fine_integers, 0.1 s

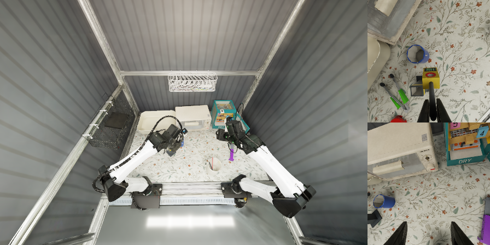R 282 -199 278, 71 13 -69, -3 -98 -22, 54. L 240 98 231, 44 -26 -86, -75 -63 -19, 7. Camera -115 49 882, 63 0 -77, -1 -100 -1
28235,-19904,27825,-27237,1701,-11231,5437,24012,9765,23097,26832,-13326,8177,737

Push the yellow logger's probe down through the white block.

27820,-17379,27509,-27203,2872,-7882,5464,25050,6720,24513,25821,-12125,12865,0
